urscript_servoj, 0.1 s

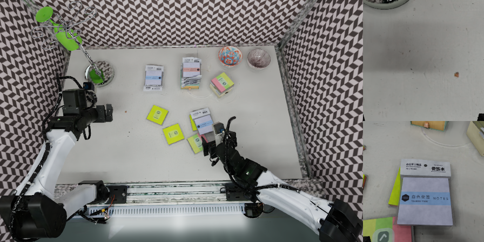R joints 49 47 12 -2 25 18, 222 -160 87, 79 26 -56, 31 -95 0, 94. L joints 0 72 51 -34 -1 0, 328 305 138, 56 0 -83, 0 -100 0, 94. Camera 3 -25 891, 34 0 -94, -2 -100 0
servoj([0.8532, 0.8177, 0.2178, -0.0419, 0.4387, 0.3059]) # right
rq_move(2) # right
servoj([-0.0075, 1.2569, 0.8979, -0.5996, -0.0114, 0.0039]) # left
rq_move(1) # left

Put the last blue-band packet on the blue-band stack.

servoj([0.7797, 0.9900, 0.2444, 0.1195, 0.3751, 0.2629]) # right
rq_move(0) # right
rq_move(0) # left
